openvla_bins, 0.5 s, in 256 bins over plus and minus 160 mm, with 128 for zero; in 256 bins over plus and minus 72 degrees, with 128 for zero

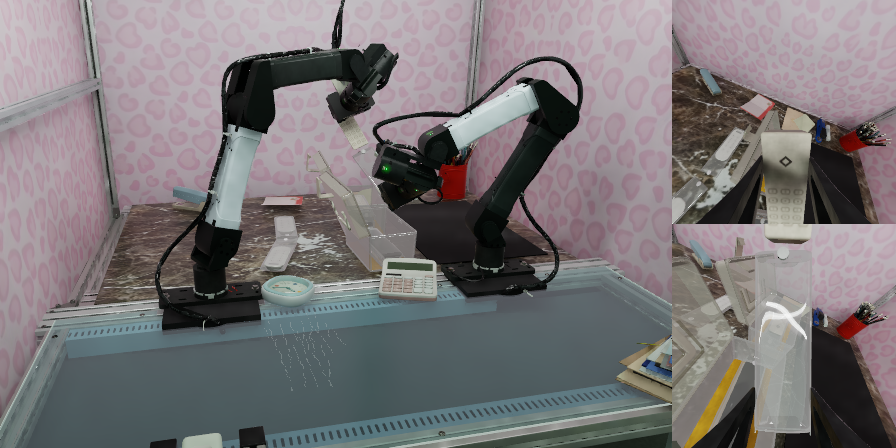R 139 -74 1336, -22 11 97, 85 -47 25, 54. L 15 -282 1403, -25 11 96, 86 -44 27, 43. Camera 520, 0 -95 -32

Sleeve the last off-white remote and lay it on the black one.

128 128 128 128 128 128 37 130 135 129 127 129 127 0
